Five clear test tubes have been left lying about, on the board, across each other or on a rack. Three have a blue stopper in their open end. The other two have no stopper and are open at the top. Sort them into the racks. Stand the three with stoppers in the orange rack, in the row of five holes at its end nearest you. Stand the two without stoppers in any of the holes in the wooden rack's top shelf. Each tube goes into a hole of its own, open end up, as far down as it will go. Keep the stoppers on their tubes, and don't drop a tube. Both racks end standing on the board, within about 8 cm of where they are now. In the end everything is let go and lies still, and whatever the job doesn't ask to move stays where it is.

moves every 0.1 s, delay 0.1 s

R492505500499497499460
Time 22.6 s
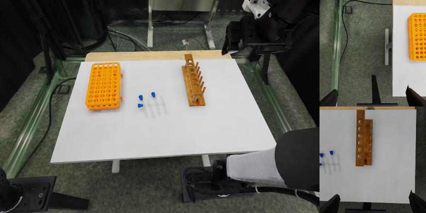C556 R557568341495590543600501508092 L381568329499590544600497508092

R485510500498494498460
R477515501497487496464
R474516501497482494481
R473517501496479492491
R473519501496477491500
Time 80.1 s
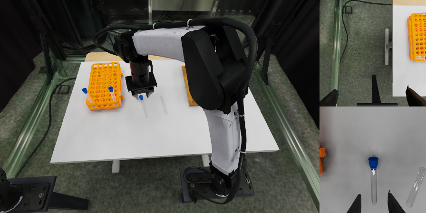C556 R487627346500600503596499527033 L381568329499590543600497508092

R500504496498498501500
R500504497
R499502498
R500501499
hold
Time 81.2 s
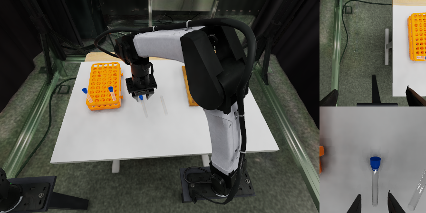C556 R487630346499600501596501529033 L381568329499590543600497508092

R502512498
R500512499
R500512500
R501510499
R501508499
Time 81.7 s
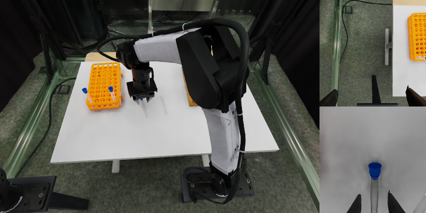C556 R488635346499600501596500530033 L381568329499590543600497508092

R500508500
R500509500
R501508499
R501506499
R501504499
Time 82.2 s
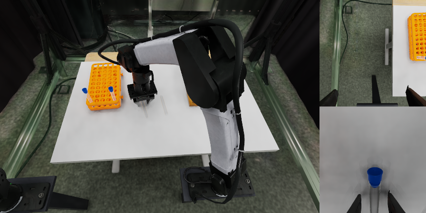C556 R488638346499600501595500530033 L381568329499590543600497508092

R500502500
R500502500499500499486
R500501500500500500486
R500500500500500500493
hold
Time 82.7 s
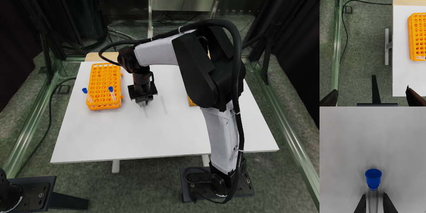C556 R488638346500600501596500530021 L381568329499590543600497508092

hold
hold
R499499500500500500480
R499499500500500500480
R499500500500500500489
R499500500500500500489
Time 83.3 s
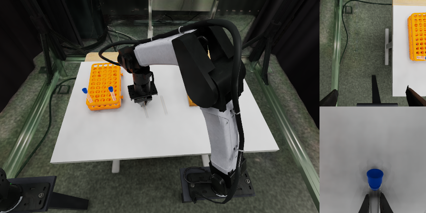C556 R488638346500600500596500530012 L381568329499590543600497508092

R499499500500500500489
R499500500
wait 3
R500490500
R500480500
R495473502504498501490
R489467505509496502490
R486461506516494503490
R482452507523491503490
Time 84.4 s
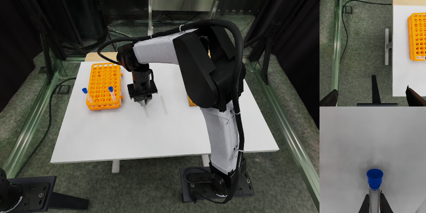C556 R487635344501600501595499531012 L381568329499590543600497508092

R481450508528490503490
R486456506528491501490
R491464502527493499490
R493468501527494498490
R492467499528495499490
